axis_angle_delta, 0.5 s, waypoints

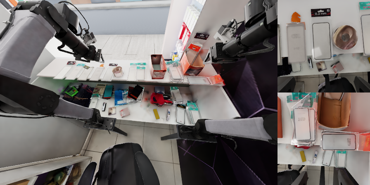R 292 -304 546, 45 2 -89, 6 -100 0, 49. L 302 323 525, 42 -2 -91, -5 -100 0, 92. Camera -82 5 803, 53 10 -84, 11 -99 -5

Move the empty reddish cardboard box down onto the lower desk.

right position: 8.6 14.9 -4.3; rotation: 0.32 0.39 0.87 1.6; gripper: 4.4
left position: 4.4 -7.0 -6.8; rotation: 0.05 0.66 -0.75 7.8
